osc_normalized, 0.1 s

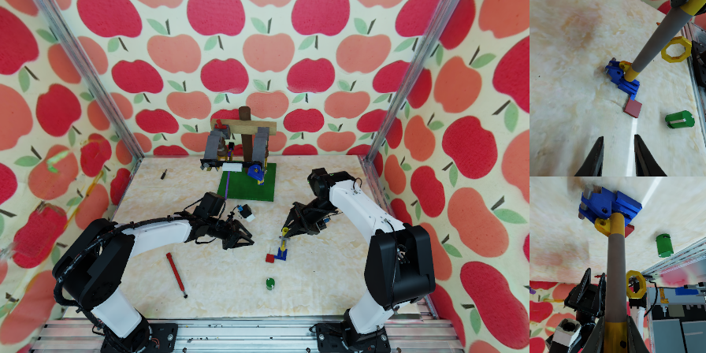R 256 -125 154, -21 67 -71, -96 -29 1, 19. L 268 1 78, -3 -81 -58, -92 -20 33, 29. Camera -59 -56 798, 65 0 -76, 0 -100 0

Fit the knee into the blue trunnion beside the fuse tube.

[0.002, 0.000, -0.012, 0.000, 0.000, 0.000, 1.00, 0.000, 0.000, 0.000, 0.000, 0.000, 0.000, 0.40]
